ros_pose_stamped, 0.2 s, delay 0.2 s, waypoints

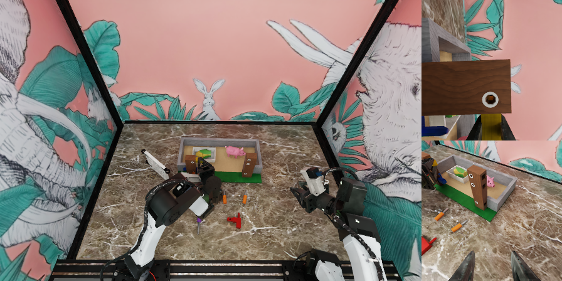R 245 -257 192, 73 45 -51, 52 -85 0, 42. L 406 105 123, 93 36 1, -1 -2 100, 18. Camera -106 61 884, 64 0 -77, 1 -100 1
right_pose: {position: {x: 0.2454, y: -0.2575, z: 0.1924}, orientation: {x: -0.836, y: -0.235, z: -0.477, w: 0.135}}
right_gripper: {position: 0.0424}
left_pose: {position: {x: 0.4057, y: 0.1046, z: 0.1226}, orientation: {x: 0.403, y: 0.575, z: 0.590, w: 0.398}}
left_gripper: {position: 0.0179}

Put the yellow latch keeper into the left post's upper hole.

right_pose: {position: {x: 0.2447, y: -0.2575, z: 0.1925}, orientation: {x: -0.838, y: -0.234, z: -0.474, w: 0.136}}
right_gripper: {position: 0.0417}
left_pose: {position: {x: 0.4037, y: 0.1046, z: 0.1226}, orientation: {x: 0.392, y: 0.581, z: 0.594, w: 0.395}}
left_gripper: {position: 0.0548}
